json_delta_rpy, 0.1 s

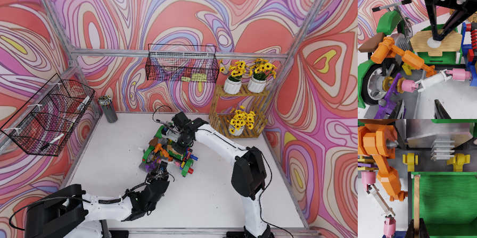R 367 11 127, 18 32 -93, 88 -47 1, 4. L 265 81 107, 93 -17 -31, -25 -94 -24, 33. Camera -90 15 818, 70 -1 -72, 0 -100 2

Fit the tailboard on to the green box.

{"right": {"position": {"x": -0.3, "y": -0.5, "z": -0.8}, "rotation": {"roll": -0.1, "pitch": 0.2, "yaw": 0.0}, "grip": 0.00}, "left": {"grip": 0.34}}
